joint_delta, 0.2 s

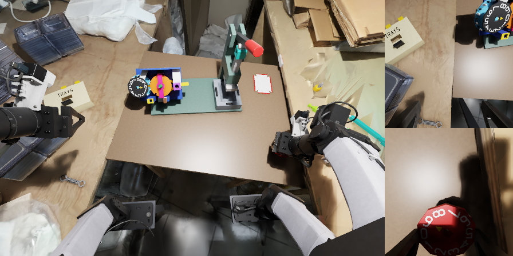R joints -31 65 35 -45 -2 -12, 186 -331 48, 24 -9 -97, -33 -94 0, 68. L joints 32 65 71 -70 21 36, 241 317 227, 53 -8 -85, -14 -99 1, 77. Camera 32 10 599, 41 -4 -91, -6 -100 1

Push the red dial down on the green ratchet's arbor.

R500487515477499501460 L500500500500500500499
